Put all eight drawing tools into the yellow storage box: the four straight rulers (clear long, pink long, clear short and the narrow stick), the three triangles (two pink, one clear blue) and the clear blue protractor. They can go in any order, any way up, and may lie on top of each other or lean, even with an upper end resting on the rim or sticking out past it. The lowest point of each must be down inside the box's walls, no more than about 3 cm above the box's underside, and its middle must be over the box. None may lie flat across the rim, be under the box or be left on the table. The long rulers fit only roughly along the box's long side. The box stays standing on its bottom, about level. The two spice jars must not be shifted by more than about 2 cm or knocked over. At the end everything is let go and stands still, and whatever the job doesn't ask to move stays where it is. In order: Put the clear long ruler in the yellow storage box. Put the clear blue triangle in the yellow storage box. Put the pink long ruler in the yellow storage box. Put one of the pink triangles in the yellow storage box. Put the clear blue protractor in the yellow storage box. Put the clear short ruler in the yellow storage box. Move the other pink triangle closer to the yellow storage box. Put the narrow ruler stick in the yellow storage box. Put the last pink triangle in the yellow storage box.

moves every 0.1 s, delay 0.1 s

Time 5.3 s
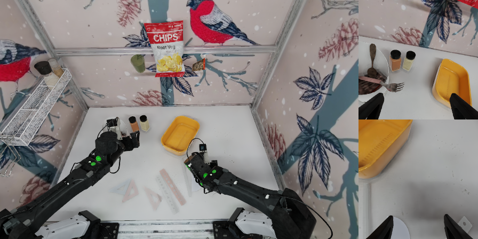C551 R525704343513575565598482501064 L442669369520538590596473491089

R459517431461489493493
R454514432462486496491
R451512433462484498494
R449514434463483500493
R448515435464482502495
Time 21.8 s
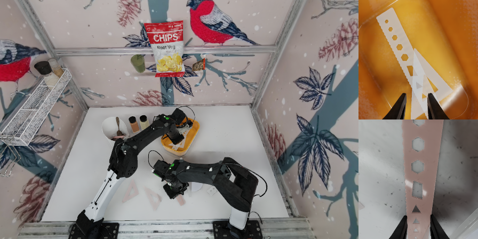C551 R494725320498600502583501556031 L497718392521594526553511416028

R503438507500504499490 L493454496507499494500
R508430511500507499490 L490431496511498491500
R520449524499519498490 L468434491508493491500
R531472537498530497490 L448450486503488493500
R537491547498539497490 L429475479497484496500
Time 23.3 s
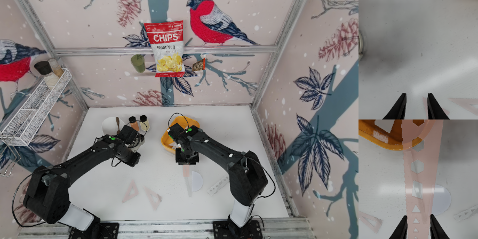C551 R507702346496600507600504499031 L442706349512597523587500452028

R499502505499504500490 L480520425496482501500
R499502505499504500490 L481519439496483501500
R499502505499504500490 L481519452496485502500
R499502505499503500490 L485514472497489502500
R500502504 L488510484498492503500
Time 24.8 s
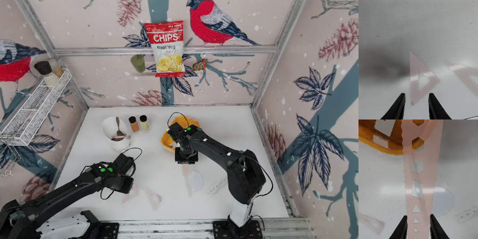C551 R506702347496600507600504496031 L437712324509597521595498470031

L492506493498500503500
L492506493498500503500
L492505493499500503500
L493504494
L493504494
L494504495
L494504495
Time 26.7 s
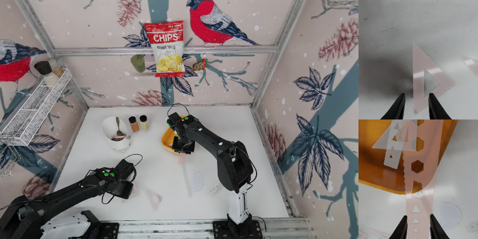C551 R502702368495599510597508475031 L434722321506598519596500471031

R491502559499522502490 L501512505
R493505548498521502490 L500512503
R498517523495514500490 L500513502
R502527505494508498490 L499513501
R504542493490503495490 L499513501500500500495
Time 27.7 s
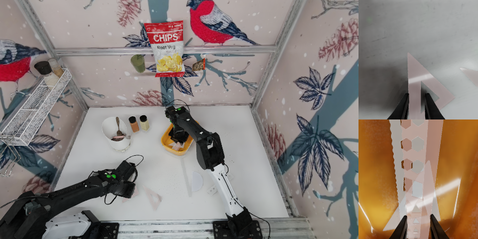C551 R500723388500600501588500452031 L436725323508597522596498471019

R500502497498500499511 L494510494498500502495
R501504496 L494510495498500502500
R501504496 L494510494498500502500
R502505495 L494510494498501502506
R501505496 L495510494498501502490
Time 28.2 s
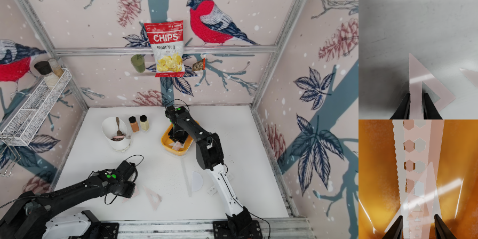C551 R499722388500600501588501452042 L436725323509597522596498471017

R501505496 L494510494498501502490
R501505496 L494510494498500502490
R501505496 L494510494498500502490
R501505496 L494510494498500502490
R501489496502500501500 L494502494498501503490
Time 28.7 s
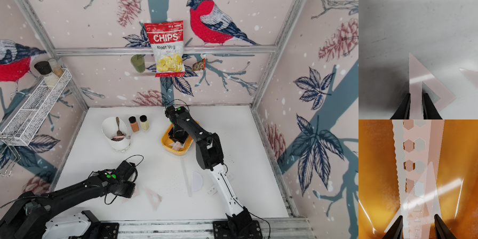C551 R499722388500600501588500452042 L436725323509597522596498471017

R501472496505500502500 L494493494498501503490
R501448495510500505500 L496477497498500503490
R500422497516500509500 L499461501
R509432477517493506509 L514454519502500499490
R517453457514487502509 L524457530503499498490
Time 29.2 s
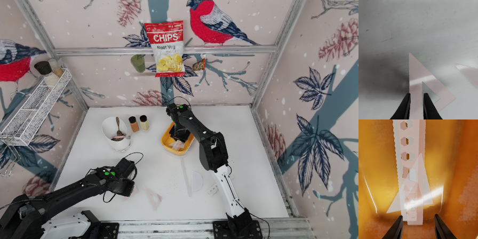C551 R501708385495600509587508452046 L438715326509597523596498471017

R524481438511480497515 L531466538503499498490
R522495435511476494510 L535472542503499498490
R521501435513473494515 L536473545505498497490
R522499437513473494510 L537472546506498496490
R523507441513476495509 L532476540505498496490
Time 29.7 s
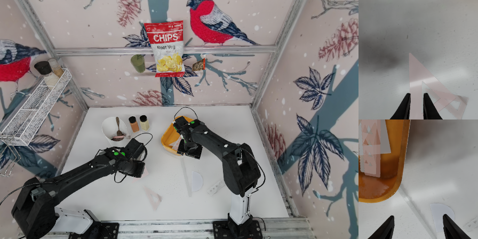C551 R514706352500599511597503476070 L452703343513595528596496471017

R522517444512480496500 L526480533504499497490
R518524458510486497500 L514489518
R512523472508490498500 L506495508
R503512492508494500500 L501499502
R498504501507496500500
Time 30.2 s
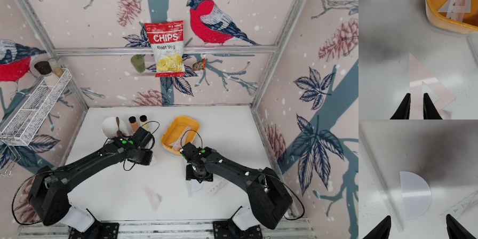C551 R522714333502599515600499491073 L459699351515594532596494472017

R497498505507497501500 L502499502
R498498504506497500500 L502499502
R499498503505497500500 L502499502
R500498502505498499500 L502499502
R501498501504498499500 L501499502
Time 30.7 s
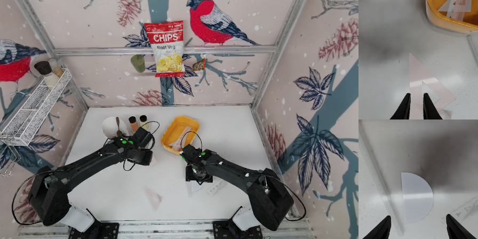C551 R521714333501598518600500492073 L459699351515594531596494472017

R501498501504498499500 L501499502
R501498501504498500500 L501498502
R501498500504498500500 L501498502
R501499500504498499500 L501498502
R501499500504498499500 L502498503
R501499500504498499500 L502498503
R501499500504498499500 L502499502
R501499500503498499500 L501499501
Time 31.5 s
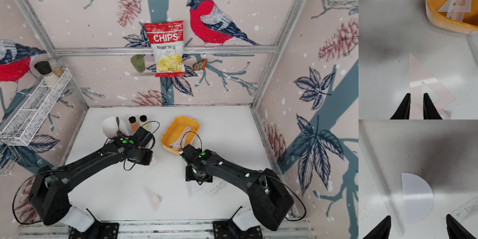C551 R521714334501598519600500493073 L459698351515594531596494472017

R501499501503498500500
R501499501503498500500
R501499501503498500500
hold
hold
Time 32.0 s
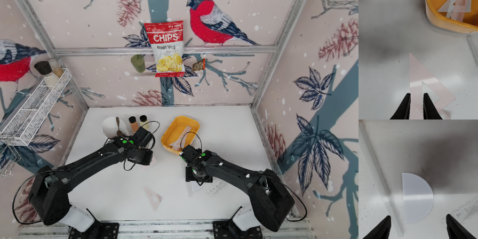C551 R521714334501598519600500493073 L459698351515594532596494472017

hold
hold
hold
hold
hold
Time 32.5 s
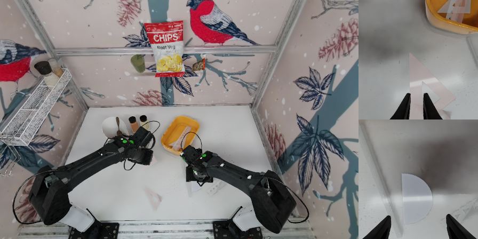C551 R521714334501598522600500495073 L459698351515594532596494472017

hold
hold
L511500512501504500490
L522500524502509500490
R500512498 L539500543504516500490
R501524497499501500500 L550500554506522500490
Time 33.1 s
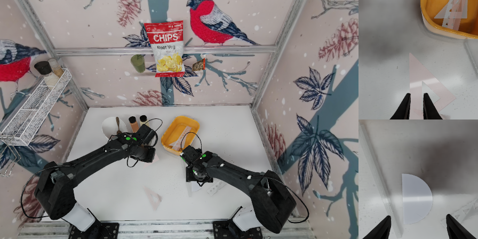C551 R521715334501598522600500495073 L464698357515594532595496468017

R501528498 L558499561507525499490
R499526501 L560498562508526499490
R496521504 L559498560508526499490
R496517504 L557499557507526500490
R497514504 L543511541504521501490
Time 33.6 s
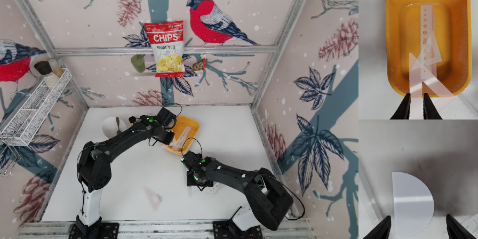C551 R522724332501598521600500495073 L489698385525589537582500443017

R498514503 L529523526502517502490
R499514502 L511545506494512506490
R499515501 L504557500490508508490
R500515501499502500495 L502556497489505507490
R501517499498502499495 L500551495489504506490
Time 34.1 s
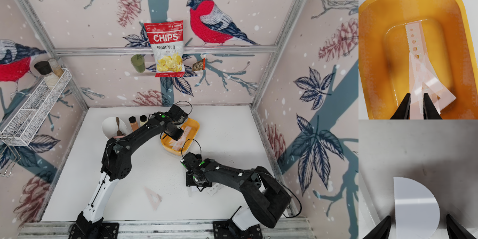C551 R521725333500597523600501495072 L496713392523592531575504434017

R502517499498502499489 L499530495492503503514
R502517498497501499492 L501512498496503500512
R502516496497501499495 L501501498498503499509
R502516495496501499500 L502499499499503498500
R502516495496501499500 L502500499498502498500
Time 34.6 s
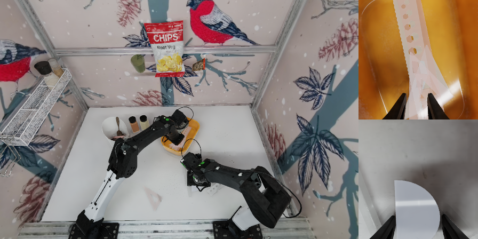C551 R521725334500597525600501495062 L496720391520595526574503433028

R502516495496502499500 L501501498498502498500
R502516495496501499491 L502501498498502498500
R502516495496501499491 L501503498498502499500
R502513493495501499495 L501503498498502499500
R502513493495501499500 L501503498498502499500
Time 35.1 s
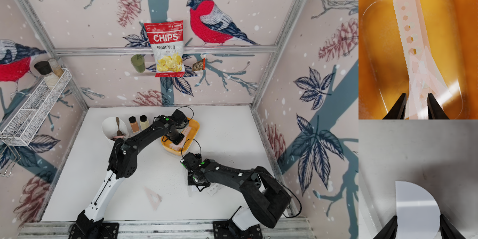C551 R521725334500597526600501495056 L496720391520594526574503433028

R502513493495501499500 L501503499
R502513493495501499500 L501503499
R502513493495501499460 L501488499501502497500
R502513493495501499490 L501473498503502495500
R502503493495501499490 L498452495506500492500
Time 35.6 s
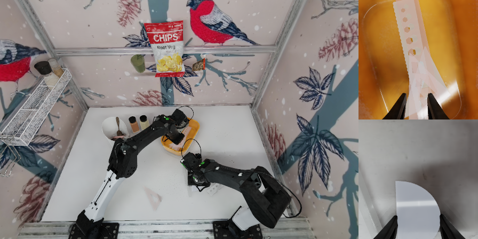C551 R521725335500597526600501495056 L496719391520594526574503432028

R502492493495501499490 L496429492509499489500
R501477496495501499490 L483431475504488489500
R498461501496501500490 L471446459496477489500
R489453519498507502490 L457472442487468492500
R486455532498513502490 L452491436482463494500
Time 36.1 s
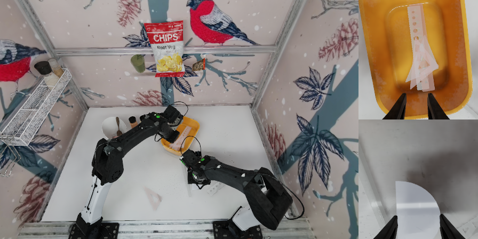C551 R519716337500597526600501495056 L487701379523593528583496445028

R485465542496517501490 L453500430481459496500
R487475545495519500490 L456501426482457497500
R492483537495517500490 L464502421483457498500
R494486529496515500490 L470505418485458499500
R501493514496511499490 L476512416486459501500
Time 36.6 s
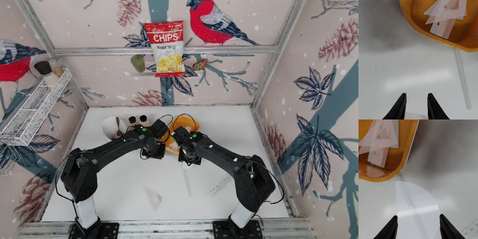C551 R511703354501596528598505480056 L472703353514598516598488486028

R504499505495508498490 L480518415486459503500
R507504499495506498490 L483521417488459505500
R506504500496505498490 L483523419489459506500
R505503502497504499490 L484520434492465505500
R504503503498504499490 L484516450494471505500
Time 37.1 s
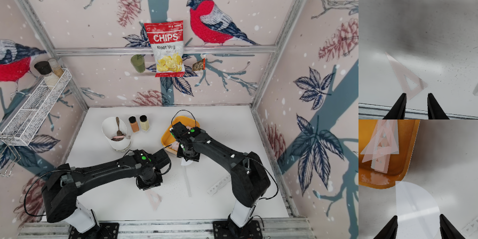C551 R511702356502597526597504475056 L467711317503600502595496532028

R503503503498504499490 L489509474497479502500
R503503503498504499490 L491504488499486501500
R503503503498504499490 L492501494499491500500
R503503504498504499490 L492500495499495501500
R504503504498504499490 L491501495499497501500
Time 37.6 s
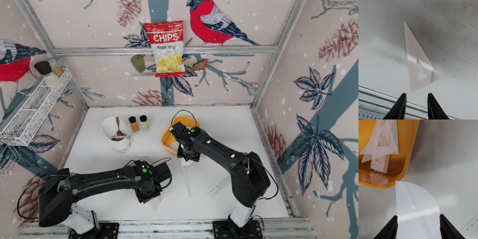C551 R511702356503597525597504475056 L467713312502600501588498547028

R503503503498503499490 L491501495
R503502502499503500490 L490501495
R503501502 L490501495
R503501502 L490501495
R503501502 L490501495
R503501502 L490501495
R503501502 L492501496
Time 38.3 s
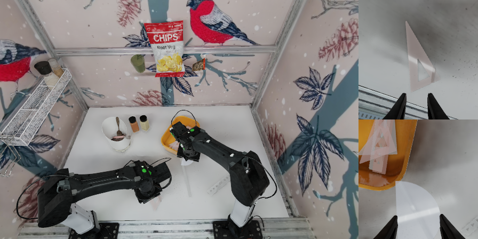C551 R511702356503597525596504473056 L466713311502600501588498548028

R502501502 L495501497
L496501498
L497501498
L497501498
L497501497
L497501498
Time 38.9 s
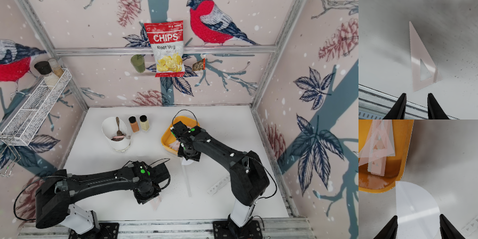C551 R512702356504597524596504472056 L465713311502600501588498548028

L496501498
L496501498
L497501497
L497501498
L497501498
L497501498
L497501498
R494500514500502500490 L496513498
R489500528500505501490 L495525498
R481500550501509501490 L497530498
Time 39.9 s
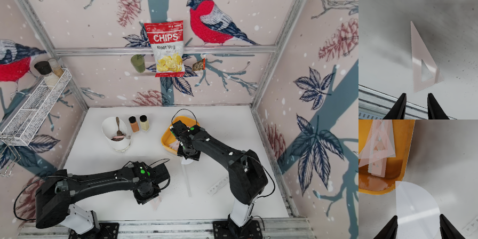C551 R511702359504597524596503471056 L464714310501600501588499548028

R477501561501511501490 L502528501
R475500567501511501490 L505522503
R477501566501511501490 L505518503
R485509549500509500490 L504516503
R492518533498508498490 L503516502
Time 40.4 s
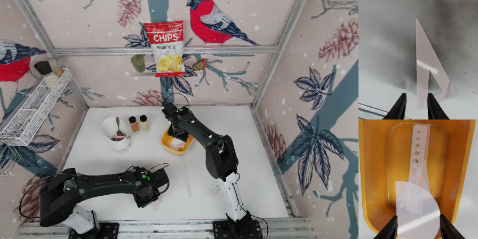C551 R498702391502596529590511457056 L463723310501600501588498548028

R500536510493505495490 L502516502
R503548500490503493490 L501516501
R505549494490502493490 L501515501
R504544496492501494490 L500517501
R503525498496501496514 L499517500499500501491
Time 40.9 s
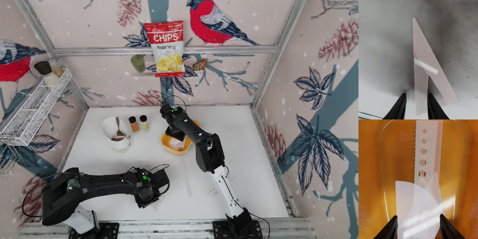C551 R498719393509598518588500453056 L464725310502600501588498548028

R502510500498500498513 L499516500499500501491
R501501501500500499512 L498516499499500502495
L496516498498500503500
R501502500 L495516498498500503500
R502503499 L495516498498500503500
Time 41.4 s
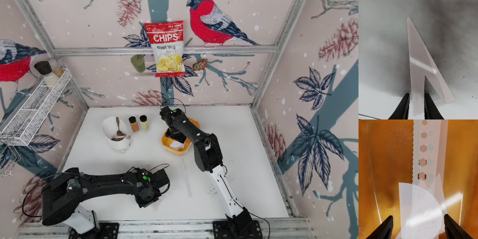C551 R498720393509598518588500453068 L465725310503600502588496548019

R502503499 L495516498498500503493
R502504499 L495516498498500503493
R502504499 L495516498498500503500
R502504499 L495516498498500504500
R502504498 L494516498498500504500
R502504499 L494516497498500504500
R502489499502500500500 L495516498498500504486
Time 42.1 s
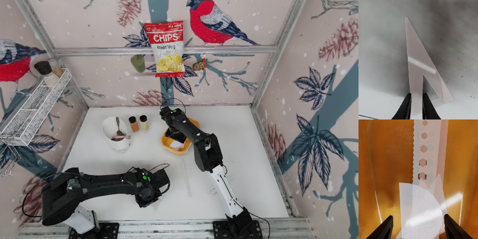C551 R498720393509598518588500453068 L465725311504600502587496548014

R502474499504500501500 L495516498498500504486
R503452497509499504500 L495506498498500503500
R504430496513499506500 L496495498498500503500
R516433479510503507500 L499476504499501502500
R525448465506507507500 L501456510500503502500
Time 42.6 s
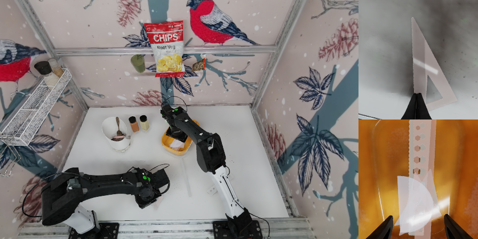C551 R500708391506597523588506452068 L464724310502600501588498548000

R538476446498511506494 L512447534505511498500
R541494441495514506494 L516447553509519496500
R540500440495515508493 L516456565512525497500
R538498440496516508500 L517464568513529499500
R537495440496516509494 L516474560512528502500
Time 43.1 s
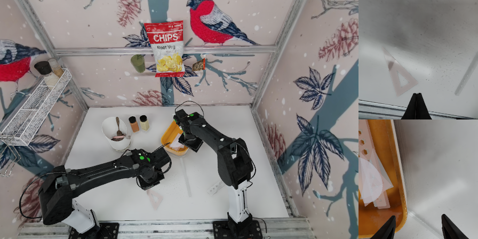C551 R517704367508599514580502440060 L472704327512599510592485536000

R537495439496516508500 L515479551512526502500
R539499436494516507494 L508489531508519503500
R539502434493515506500 L503495517505512503500
R537515436493513505500 L500500509503507503500
R535527439494510504500 L500501508502504503500
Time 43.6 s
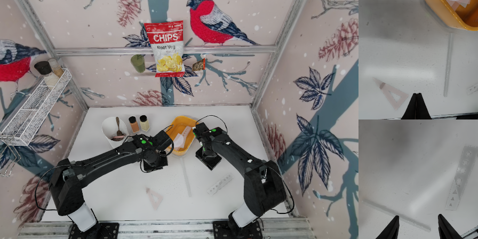C551 R536704340503600506563503423052 L476697340516597517598482513000

R526531451495507503500 L501501509502503502500
R517527467498504503500 L502501509502502501500
R505515487501501503500 L502500510
R500508496502500503500 L502500510
R498503499502499503500 L502500510
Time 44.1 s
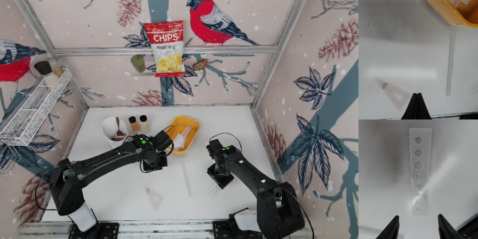C551 R544713326502600499557498418052 L476697340515598516598483511000

R498502498 L503500510
R499502496 L503500510
R499502495 L503500510
R499502495 L503500510
R499502495 L503500510
R499502495 L502501508
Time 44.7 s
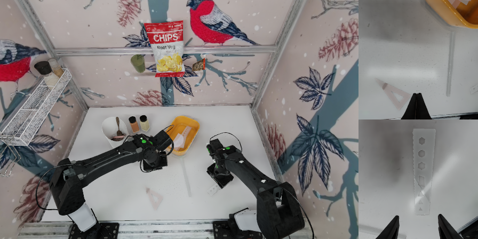C551 R543713327501600501557500418052 L476698340515598516598483511000

R499502495 L501500505
R499501496 L501499503
R499501498 L501499503
L502499503
L501499503
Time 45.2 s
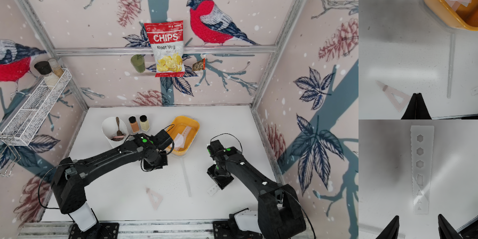C551 R543714326500600501557501418052 L476698341514598517598484510000

L502499503
L502499503
L502499503
L502499503
L502499503
L501499502
L501499502
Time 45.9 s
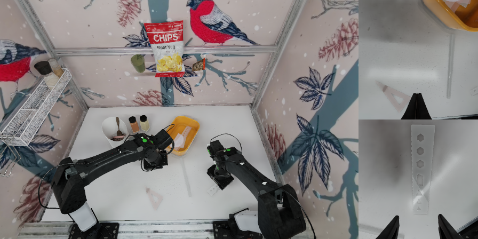C551 R543714326500600501558501418052 L476698342514597517598484510000

hold
hold
R503512498 L496506488497495501514
R505525496 L492513476494490502509
R504529496 L484524455489481504522
R501525502 L477531437485475506514
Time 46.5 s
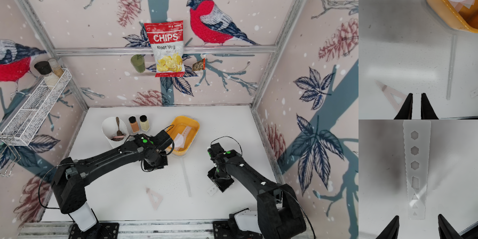C551 R544718324500600499558499419052 L475700340512598516598485515013

R498518508503500501500 L476529428486472506520
R498515508 L475526428487471505512
R499513506 L479520440490476503506
R500512504 L483516452493482502500
R500512503 L491508470496488500500
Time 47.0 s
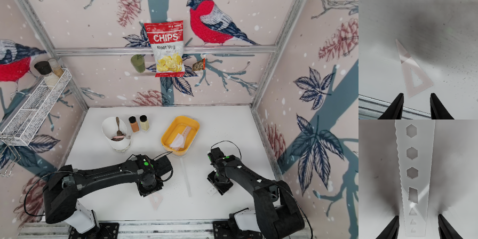C551 R544725324500600501558501419052 L466712315500600503590499543035

R500512502 L495503481497492499500
R500509502499501499492 L496500489497495499500
R500509500499501499493 L495500490497497499500
R501508500 L494500489497498500500
R501508500 L494500489497498500500
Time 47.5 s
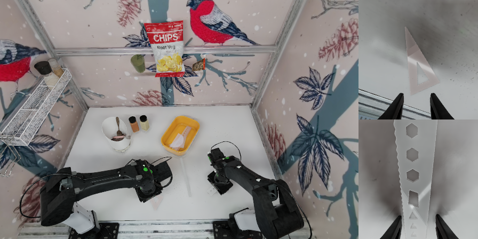C551 R544726324499600502558502419045 L466713313501600503588498547035

R501508500 L494500489497498500500
R501508500 L494500489497499500500
R501508500499501499491 L494500489497499500500
R501508500499501499491 L493500489497499500500
R501508500499501499495 L493500489497499500500
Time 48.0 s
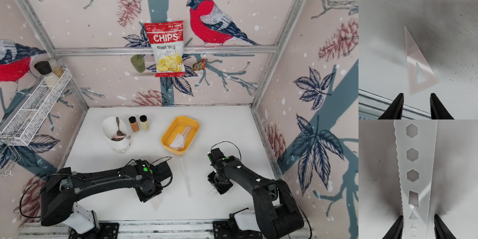C551 R544726324500600502558502419037 L467713313501600503588498548035

R501506500 L493500489497499500500
R501505500 L493500489497499501500
R501505500 L493501488497499501500
R501505500499501499490 L494500490
R501505500499501499490 L494501491
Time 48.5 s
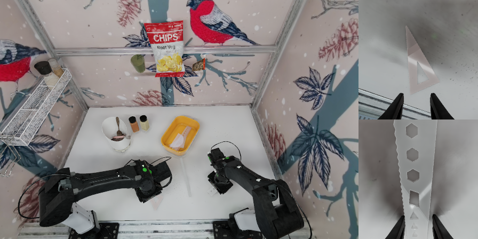C551 R544726324500600502558502419035 L466713313501600503587497548035

R501505500499501499494 L494500491
R501505500 L494500491
R501505500 L494500491
R501505500 L494500491
R501505500499501499470 L494501491
R501505500 L495501492
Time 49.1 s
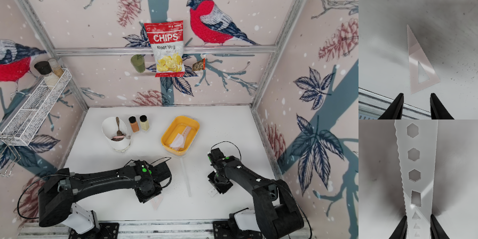C551 R544726324500600502558502419031 L466713312502600502587497549035

R501505500 L496500495
R501505500 L497500496
R501505500 L497500496
R501498500 L497500497
R501490500 L497500497
R501469500 L497500497
R500448502 L497500497
R500437502 L497500497
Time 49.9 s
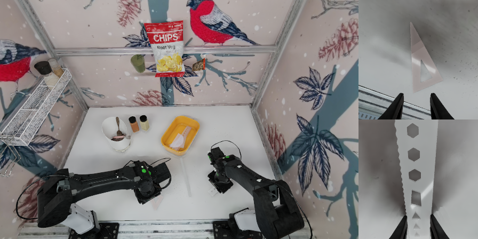C551 R544720326499600503558503419031 L466713311501600501587498549035

R503440495 L498500497
R505464487494501498490 L498500498
R506482484493501497490
R505493487494501498490
R503495492496501498490
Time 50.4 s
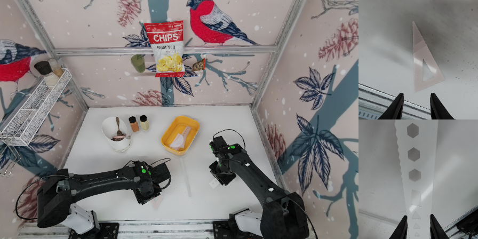C551 R544706326499600503558503419031 L465713311501600501587499549035

R501494496
R501494498
R500494499
R500494500
R500494500
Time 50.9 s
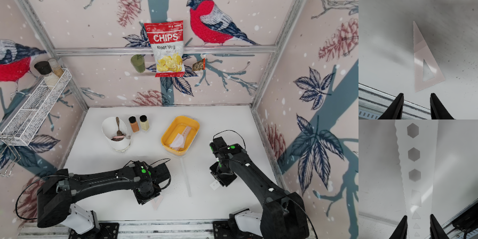C551 R545706325500600501558501419030 L465713311500600501587499549035

R500494500
R500494500
R500494500
R500494500
R500495500
R500498500
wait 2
